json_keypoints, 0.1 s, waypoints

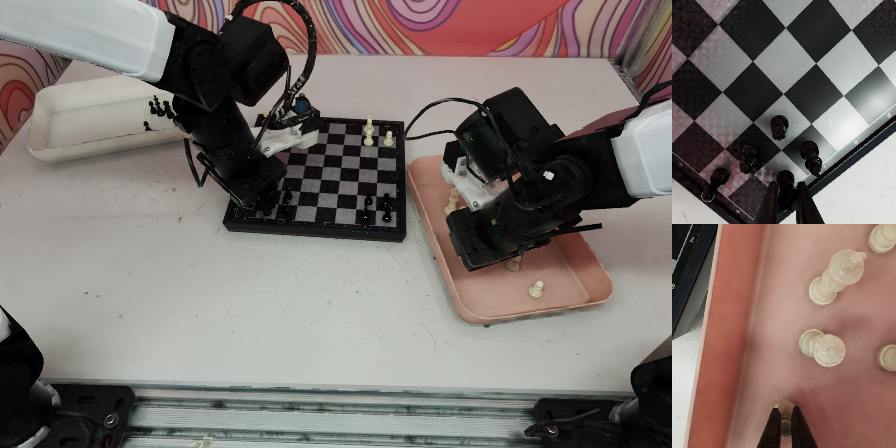R 221 -166 24, 37 14 -92, 37 -93 0, 8. L 276 101 45, 18 -19 -97, -72 -69 0, 11. Camera -141 -8 483, 66 2 -75, 3 -100 0
{"right": {"points": [176.7, -182.9, 134.3, 215.7, -153.0, 23.9, 225.8, -178.8, 24.0]}, "left": {"points": [254.4, 122.9, 161.1, 265.2, 90.1, 45.2, 287.3, 111.2, 45.3]}}

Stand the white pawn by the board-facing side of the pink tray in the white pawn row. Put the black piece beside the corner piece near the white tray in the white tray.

{"right": {"points": [176.7, -182.9, 164.3, 216.4, -155.0, 53.9, 225.1, -176.8, 54.0]}, "left": {"points": [254.9, 122.5, 191.3, 266.7, 91.5, 75.2, 285.7, 109.8, 75.3]}}
